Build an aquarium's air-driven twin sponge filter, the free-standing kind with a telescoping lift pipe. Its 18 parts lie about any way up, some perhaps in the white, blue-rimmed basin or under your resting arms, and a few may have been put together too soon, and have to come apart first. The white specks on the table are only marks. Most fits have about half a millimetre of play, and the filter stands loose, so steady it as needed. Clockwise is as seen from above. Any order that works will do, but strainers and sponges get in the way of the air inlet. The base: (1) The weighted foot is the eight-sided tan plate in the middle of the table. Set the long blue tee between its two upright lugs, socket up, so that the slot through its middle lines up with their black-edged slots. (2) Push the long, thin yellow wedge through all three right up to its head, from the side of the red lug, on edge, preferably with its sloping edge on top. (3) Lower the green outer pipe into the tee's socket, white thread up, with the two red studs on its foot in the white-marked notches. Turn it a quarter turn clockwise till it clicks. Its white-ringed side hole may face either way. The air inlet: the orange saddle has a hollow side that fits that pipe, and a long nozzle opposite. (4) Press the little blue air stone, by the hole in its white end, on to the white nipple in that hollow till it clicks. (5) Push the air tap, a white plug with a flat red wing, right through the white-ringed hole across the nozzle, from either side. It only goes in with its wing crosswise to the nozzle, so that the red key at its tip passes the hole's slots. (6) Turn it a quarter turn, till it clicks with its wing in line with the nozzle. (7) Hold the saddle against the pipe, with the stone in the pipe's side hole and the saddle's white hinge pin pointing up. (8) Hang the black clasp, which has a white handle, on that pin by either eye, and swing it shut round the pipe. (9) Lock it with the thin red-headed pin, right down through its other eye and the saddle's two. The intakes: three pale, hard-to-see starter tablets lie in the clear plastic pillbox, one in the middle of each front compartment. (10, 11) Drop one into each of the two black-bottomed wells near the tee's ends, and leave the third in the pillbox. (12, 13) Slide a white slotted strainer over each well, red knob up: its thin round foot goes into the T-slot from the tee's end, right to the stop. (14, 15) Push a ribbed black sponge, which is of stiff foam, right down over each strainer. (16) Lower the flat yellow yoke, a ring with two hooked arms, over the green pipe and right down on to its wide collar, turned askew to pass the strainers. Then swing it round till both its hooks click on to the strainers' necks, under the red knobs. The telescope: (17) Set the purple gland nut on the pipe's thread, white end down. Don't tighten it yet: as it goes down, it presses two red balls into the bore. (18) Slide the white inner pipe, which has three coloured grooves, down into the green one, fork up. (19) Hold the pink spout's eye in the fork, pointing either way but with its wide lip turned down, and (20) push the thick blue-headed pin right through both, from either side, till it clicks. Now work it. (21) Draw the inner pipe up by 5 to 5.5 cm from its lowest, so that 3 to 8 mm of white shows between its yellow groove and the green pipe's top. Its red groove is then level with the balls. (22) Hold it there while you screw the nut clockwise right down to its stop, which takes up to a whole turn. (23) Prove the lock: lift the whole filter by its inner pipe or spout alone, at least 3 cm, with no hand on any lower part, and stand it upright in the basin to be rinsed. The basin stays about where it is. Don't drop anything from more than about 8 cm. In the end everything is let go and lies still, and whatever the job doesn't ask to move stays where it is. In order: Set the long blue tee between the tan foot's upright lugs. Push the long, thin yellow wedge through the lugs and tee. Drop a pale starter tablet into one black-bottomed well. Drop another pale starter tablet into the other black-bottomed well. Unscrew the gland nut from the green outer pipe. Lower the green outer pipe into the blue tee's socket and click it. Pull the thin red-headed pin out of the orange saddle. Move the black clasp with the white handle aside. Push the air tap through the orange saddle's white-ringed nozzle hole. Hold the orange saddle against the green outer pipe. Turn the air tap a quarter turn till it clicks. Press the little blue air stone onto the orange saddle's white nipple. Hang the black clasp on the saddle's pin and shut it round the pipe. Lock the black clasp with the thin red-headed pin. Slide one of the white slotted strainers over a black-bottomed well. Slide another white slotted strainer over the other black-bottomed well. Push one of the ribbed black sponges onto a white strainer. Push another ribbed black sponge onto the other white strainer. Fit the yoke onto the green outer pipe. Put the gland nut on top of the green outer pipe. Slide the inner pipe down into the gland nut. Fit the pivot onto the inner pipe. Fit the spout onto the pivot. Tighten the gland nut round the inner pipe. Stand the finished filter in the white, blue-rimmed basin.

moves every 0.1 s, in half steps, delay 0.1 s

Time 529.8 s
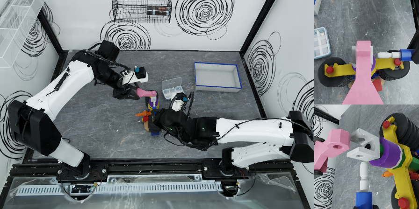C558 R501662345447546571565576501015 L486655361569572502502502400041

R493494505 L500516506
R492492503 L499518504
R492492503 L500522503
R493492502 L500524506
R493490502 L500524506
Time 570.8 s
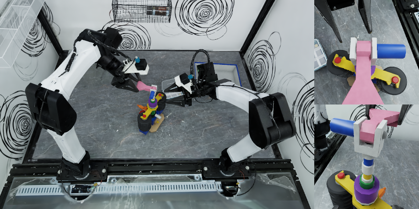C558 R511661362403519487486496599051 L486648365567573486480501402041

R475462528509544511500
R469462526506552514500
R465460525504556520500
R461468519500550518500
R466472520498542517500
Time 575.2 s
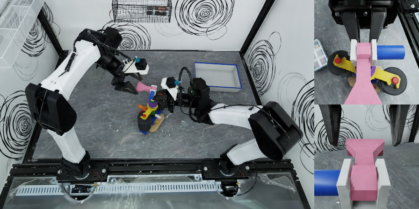C558 R497659362403511519520501598015 L486648365567573487480501402065

hold
hold
L492498509504492490500
L484492515509486481500
L468492514510474471500
L456494517511466467500
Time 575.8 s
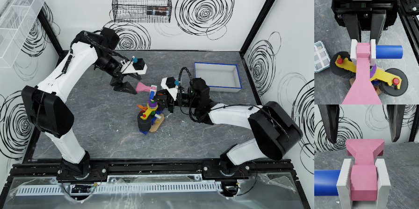C558 R497659362403511519520501598015 L484647365573568493485505401065

L454508510509460465500
L455514505509460463500
L462524498509460463500
L463524496509460463500
L468526490507460466500
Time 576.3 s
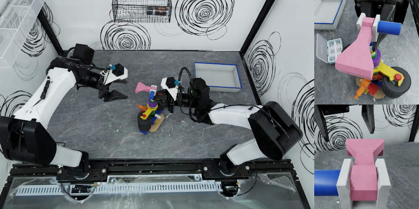C558 R497659362403511519520501598015 L472651360584552516513509401065

L473524492504464469500
L481518497501470474500
L485516502500474479500
L486516504498476482500
L486518501496478483500
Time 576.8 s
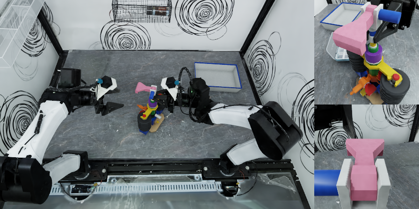C558 R497659362403511519520501598015 L468655355586539533533507406065

L487516502496482486500
L490514505498484487500
L490514505498486490500
L489516503498486490500
L489516503498484490500
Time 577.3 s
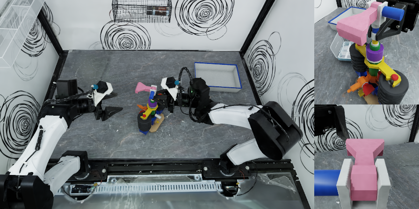C558 R497659362403511519520501598015 L466657353586533540541503409065

L490516505498486493500
L493512507498490496500
L494510513500492497500
L492512515499492499500
L494514513499494499500
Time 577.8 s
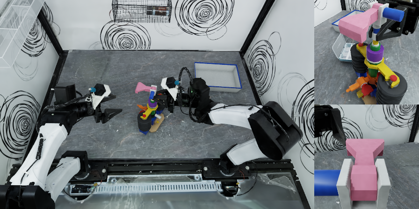C558 R497659362402511519520500598015 L466658352585530543545501411065

L494512513500494500500
L495512512
L496510510
L495506509
L496504507
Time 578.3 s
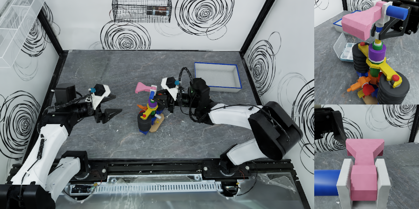C558 R497659362402511519520500598015 L466658353585529544546501411065

L496504504
L497504503
L499504501
hold
hold
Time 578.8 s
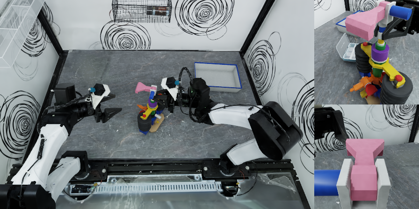C558 R497659362402511519520500598015 L465658353584529546547502412065

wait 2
R499494499
R500490500
R499480501503500503490
R497474503
R497468503504500504490
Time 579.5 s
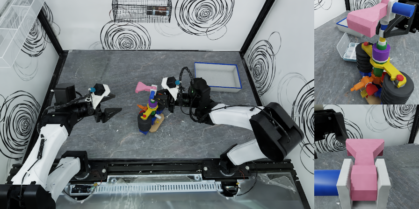C558 R497657362402510519520500598015 L465658353584529546547502412065

R496460504504500504490
R496454507504500504490
R495444506506500505490
R496424507509500508490
R495406506510500509490
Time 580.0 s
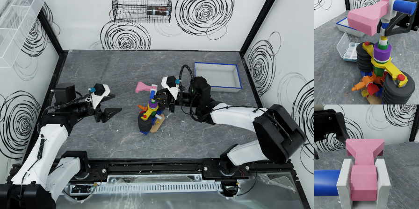C558 R497657361403513519520502598015 L465658354584529546547502412065

R495388506513500512490
R493368507516500515490
R493352507522500517490
R492356506527498521490
R492344506531498525490
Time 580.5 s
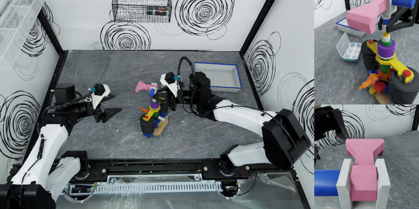C558 R498655361404521519521509597015 L465659353584530546547502412065

R492352506533498527490
R492360506533498527490
R490364505534498528490
R490370505534496528490
R489368506536496529490
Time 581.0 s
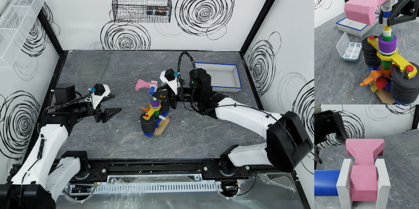C558 R498653361405523519521510597015 L465659353584530546547502412065

R489366506537496531490
R490368505536496529490
R492386503533496527490
R493416502525496523490
R495450503518498516490
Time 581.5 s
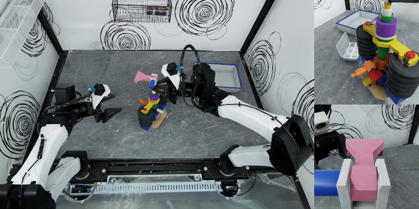C558 R497639361403512519520501598015 L465659353584530546547502412065

R496478504510500509490
R497490506506502505490
R497494506506502503490
R499498507
R500502506
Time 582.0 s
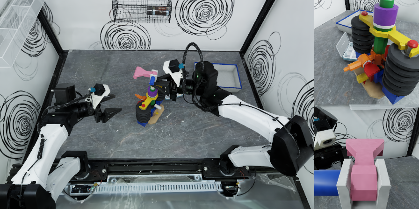C558 R497636361402508519519499598015 L465659353584530546547502412065

R499504504
R499506504
R500506506
R500506506
R499506504
R499506504
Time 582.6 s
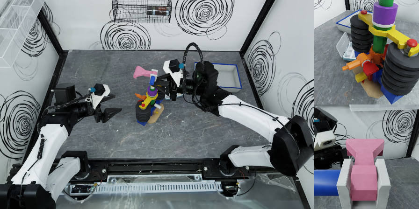C558 R497635361402507519519498598015 L465659353584530546547502412065

R499504504
hold
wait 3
R510502501499502501490
R520504505497504500490
R536506508496508499490
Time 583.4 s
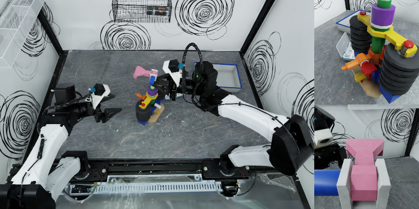C558 R497636363402508521521497598015 L465659353584530546547502412065

R549506509496510499490
R565504505494514497490
R578502503494514497490
R585504504493516496490
R587512505490516496490
